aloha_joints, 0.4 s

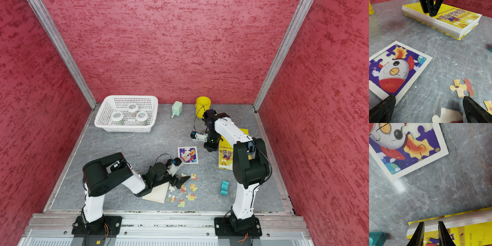R joints 15 109 85 -64 0 -54, 349 -208 76, 3 1 -100, 94 -35 2, 18. L joints -55 115 33 58 3 -2, 249 -65 19, 48 -77 -41, -83 -55 5, 93. Camera -118 -66 866, 63 0 -78, 1 -100 1
[-0.963, 2.001, 0.573, 1.015, 0.048, -0.038, 0.99, 0.264, 1.901, 1.490, -1.124, -0.003, -0.947, 0.19]

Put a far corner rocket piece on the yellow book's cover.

[-0.961, 2.011, 0.567, 0.999, 0.054, -0.046, 1.00, 0.411, 2.093, 1.728, -1.206, 0.000, -1.039, 0.19]
